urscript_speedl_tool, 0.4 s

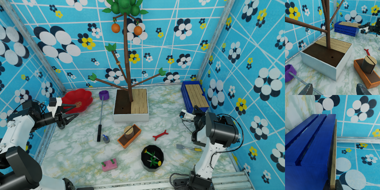R 357 737 518, 11 8 99, 0 -100 8, 5. L -352 565 381, 84 19 51, 52 -1 -85, 55. Camera 839, -1 76 65, 100 1 0

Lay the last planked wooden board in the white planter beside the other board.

speedl(in_tool([0.009, 0.114, -0.018, -0.26, 0.01, 0.00]), a=5) # right
rq_move(255) # right
speedl(in_tool([0.001, -0.001, 0.001, 0.00, -0.02, 0.00]), a=5) # left
rq_move(105) # left
